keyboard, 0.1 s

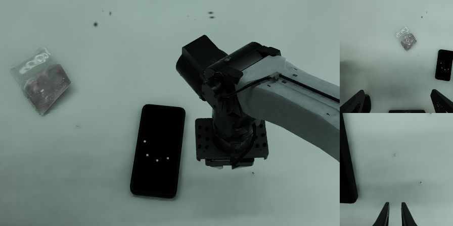R 91 765 316, 2 100 -5, 100 -2 1, 19. L -276 516 336, -4 89 45, 100 2 5, 95. Camera 823, 0 88 47, 100 0 0

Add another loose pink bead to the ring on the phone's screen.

R> d10 f6 s2
